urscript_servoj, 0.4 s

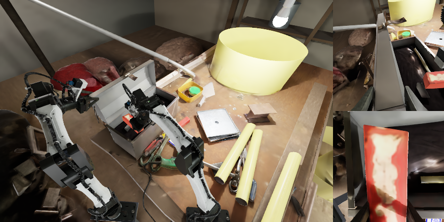R joints 43 126 137 -76 -11 -8, 349 152 234, 18 43 -89, 82 -57 -11, 42. L joints 40 101 111 -61 67 60, 397 352 386, 78 -54 -30, -61 -77 -19, 43. Camera -96 -25 846, 68 3 -74, 6 -100 1
servoj([0.7552, 2.2065, 2.3994, -1.3177, -0.1942, -0.1387]) # right
rq_move(141) # right
servoj([0.7067, 1.7589, 1.9411, -1.0664, 1.1747, 1.0477]) # left
rq_move(139) # left

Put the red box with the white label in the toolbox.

servoj([0.7901, 2.3208, 2.4221, -1.2598, -0.2423, -0.2477]) # right
rq_move(184) # right
rq_move(201) # left
